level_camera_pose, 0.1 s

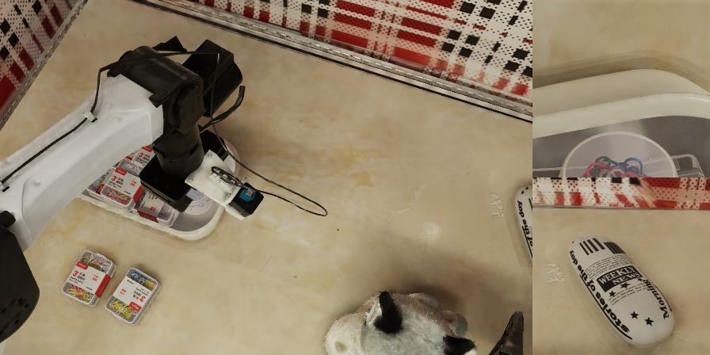R 346 677 91, 39 22 90, 92 -5 -39, 90. L -112 705 304, 1 100 -4, -55 -3 -84, 54. Camera 787, -1 91 41, 100 1 0
R586669273539522590592495461090 L472676326501600496445497416054

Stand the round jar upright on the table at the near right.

L472659322503600495447498415034
